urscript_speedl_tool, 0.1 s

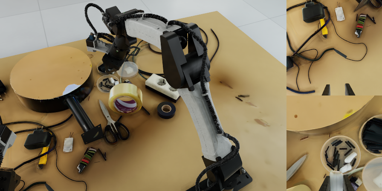R -122 589 658, -40 91 11, 33 3 94, 17. L -285 506 203, 6 86 50, 99 -1 -11, 20. Camera 691, 1 75 67, 100 -1 0

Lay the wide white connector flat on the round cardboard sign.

speedl(in_tool([0.131, -0.163, 0.101, -0.03, 0.18, 0.03]), a=5) # right
rq_move(223) # right
speedl(in_tool([0.000, 0.000, 0.000, 0.00, 0.00, 0.00]), a=5) # left
rq_move(199) # left
